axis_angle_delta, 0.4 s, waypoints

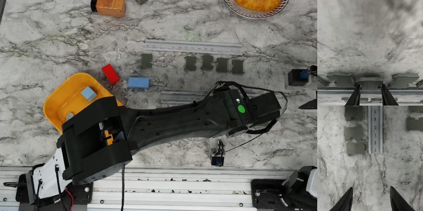R 232 -324 91, 4 39 -92, 100 -5 2, 54. L 195 -118 24, 31 -1 -95, 4 100 0, 31. Camera 7 -6 712, 30 6 -95, 2 -100 -5

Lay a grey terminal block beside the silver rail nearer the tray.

right position: -0.4 -0.1 0.1; rotation: -0.06 0.68 0.73 1.4
left position: -0.1 0.4 -0.8; rotation: 1.00 0.04 0.00 1.1; gripper: 4.4
